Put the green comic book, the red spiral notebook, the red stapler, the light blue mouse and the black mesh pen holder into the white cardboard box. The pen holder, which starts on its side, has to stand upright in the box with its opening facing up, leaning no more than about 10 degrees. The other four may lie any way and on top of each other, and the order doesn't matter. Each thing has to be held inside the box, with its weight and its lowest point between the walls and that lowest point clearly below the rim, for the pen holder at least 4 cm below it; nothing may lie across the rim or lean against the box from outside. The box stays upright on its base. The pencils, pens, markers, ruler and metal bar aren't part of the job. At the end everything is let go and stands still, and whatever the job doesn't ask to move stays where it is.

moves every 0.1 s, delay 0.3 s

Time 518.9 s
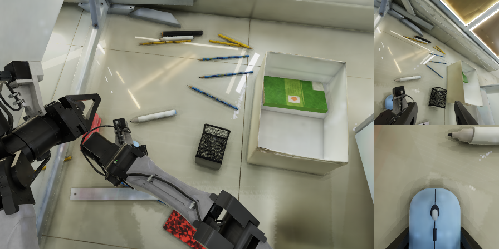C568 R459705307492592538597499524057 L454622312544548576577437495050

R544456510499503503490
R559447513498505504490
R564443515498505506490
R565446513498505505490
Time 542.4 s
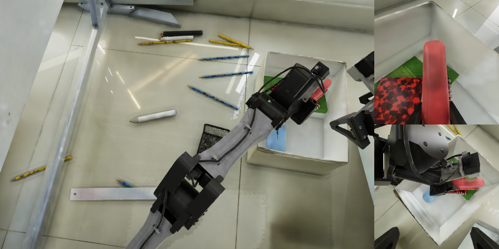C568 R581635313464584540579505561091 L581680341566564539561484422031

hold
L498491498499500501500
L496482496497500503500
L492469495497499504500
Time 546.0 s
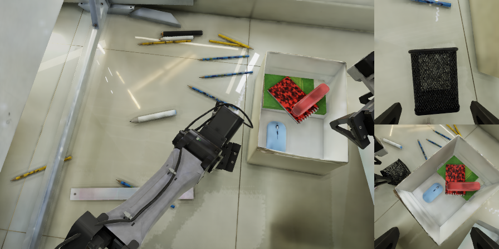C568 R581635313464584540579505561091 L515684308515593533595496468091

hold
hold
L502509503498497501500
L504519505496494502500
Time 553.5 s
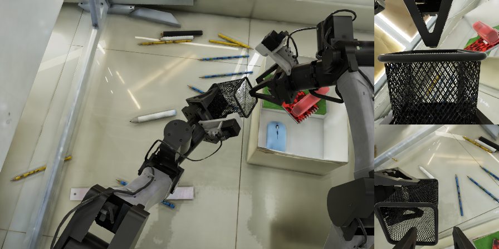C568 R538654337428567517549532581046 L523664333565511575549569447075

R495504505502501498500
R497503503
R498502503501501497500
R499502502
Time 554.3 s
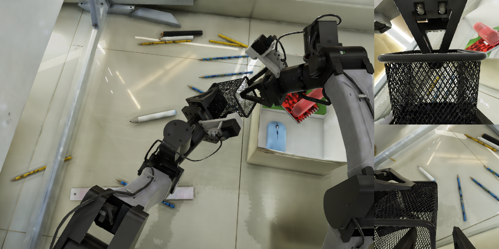C568 R535658338428567517549532581046 L522663333565511575550569447075

hold
hold
hold
hold
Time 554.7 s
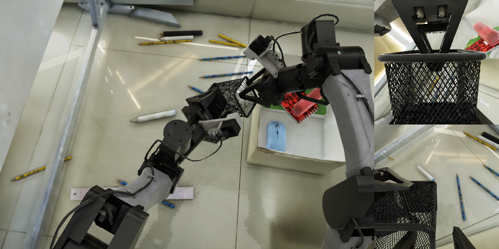C568 R534659338429568517550531581046 L522663333565511575550569447075

hold
hold
R500499500500500501460
R500499500500500501460
R500499500500500501475
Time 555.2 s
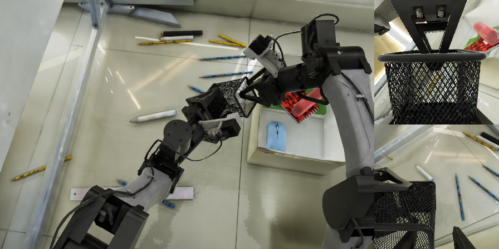C568 R534659338430569518550530581046 L522664333565511575549569447075

R501499500500500500495
hold
hold
hold
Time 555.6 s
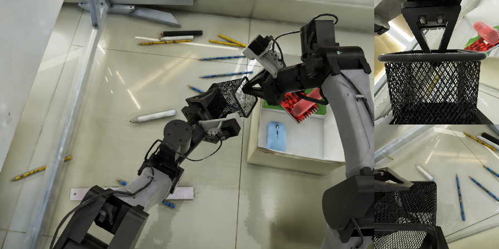C568 R534659338429569518550530581004 L522664333565511575550569447075

L501499500500500500518
L500499500500500500518
L500499500500500500516
hold
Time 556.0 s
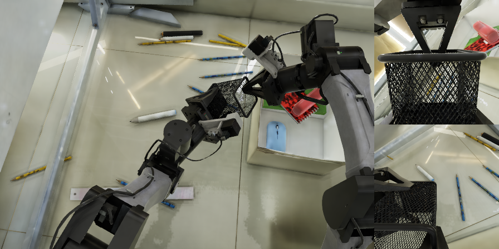C568 R534659338429569518549530582004 L522664333565511575550569447075

hold
hold
L494500491
L487498480499501501500
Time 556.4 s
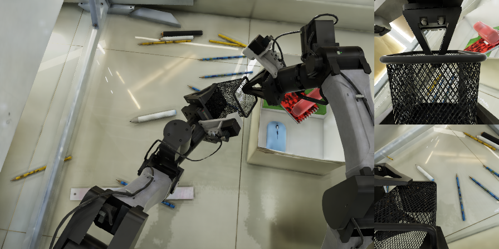C568 R534659338429569518550531581004 L522663333565511575550569447091

L479501464497504502500
L473506455495505504500
R508493493502498496497 L468505451493510506500
R517488486503496492497 L466503450492514508500
R530475478506495487497 L468497458493516508500
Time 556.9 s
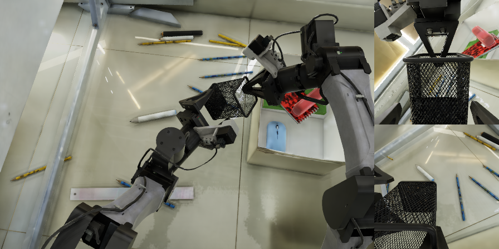C568 R534659338429569518550531581004 L518659326566509575550569448091

R542464473509494484497 L473497464493517508500
R556460470512493479497 L480503475493513508500
R564464469513491476497 L484502483494510506500
R565485472509490474497 L493503490495507504500
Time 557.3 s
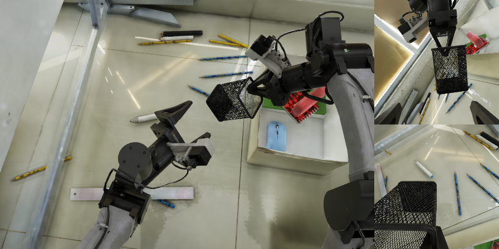C568 R538655336434573519549523584004 L505649314571509570544573447091

R563505477505489473497 L499503495496505502500
R549520482500491478497 L503506497496504501500
R536524487497493483497 L502507499496503501500
R520519489496495489497 L502505499497503501500
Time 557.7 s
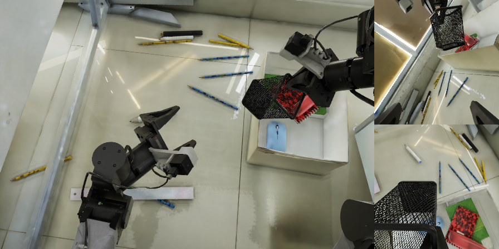C568 R557641331449581530547497588004 L499647310574513566537574444091

R511514491496496494497 L501505500497502501500
R506511491496498496497 L501504501497501501500
R504510491495499498497 L500504502
R504510492495499498497 L500504502
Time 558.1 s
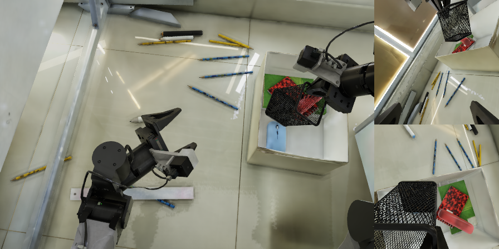C568 R567645329460587529541488590004 L500648309576514564535574442091

R504509492495499499497 L500504501
R503508493496500499497 L500504501
R502507495497500500497 L500502501
R501504497
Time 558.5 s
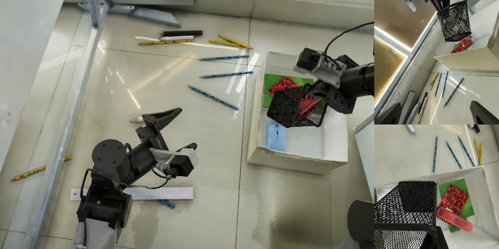C568 R568645329462588528539488591004 L500648309576516563534573440091

hold
R500497500
R500498500
hold
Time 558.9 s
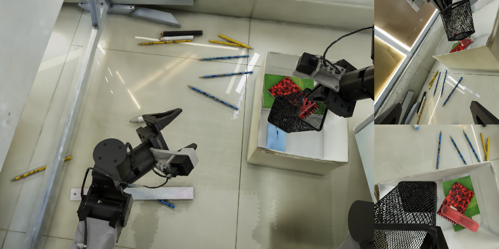C568 R569648327462589525539491592004 L500649309576517563534572440091

hold
hold
hold
hold
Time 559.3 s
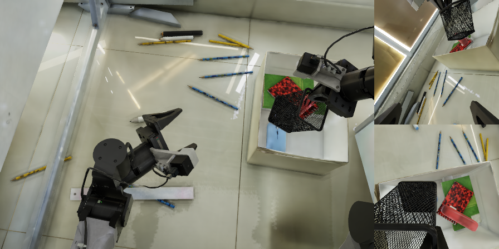C568 R569647327462589525539491592004 L500649309576517563534572440091

R511508498499497492497
R522516496498493485497
R534526493495490477497
R541534492492488473497
R540542493488488472497
R538550494485489473497
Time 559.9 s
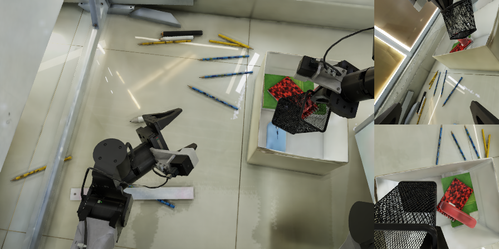C568 R571648326466591525537489592004 L500649309576517563534572440091

R529558497484492479497
R520567501484494483497
R513567507488496488497
R508561511492497490497
